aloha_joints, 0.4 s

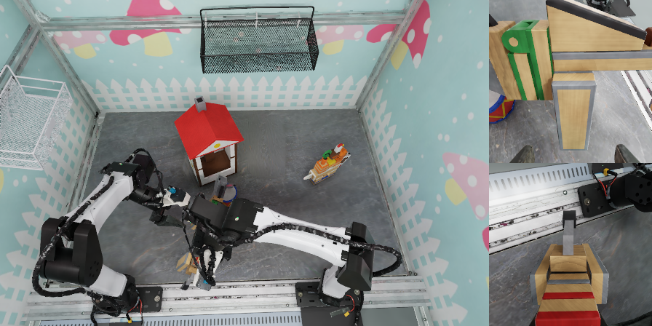R joints 69 94 87 -61 -19 -95, 80 69 193, -19 45 -87, 24 88 40, 31. L joints -11 91 63 -71 54 96, 213 128 146, -24 -78 -58, -97 24 8, 62. Camera -105 -27 986, 51 -3 -86, -3 -100 2
[-0.186, 1.581, 1.100, -1.243, 0.940, 1.673, 0.66, 1.210, 1.641, 1.525, -1.063, -0.334, -1.661, 0.33]

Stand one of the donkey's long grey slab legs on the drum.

[-0.277, 1.545, 0.977, -1.004, 0.987, 1.512, 0.67, 1.212, 1.630, 1.519, -1.061, -0.332, -1.655, 0.00]
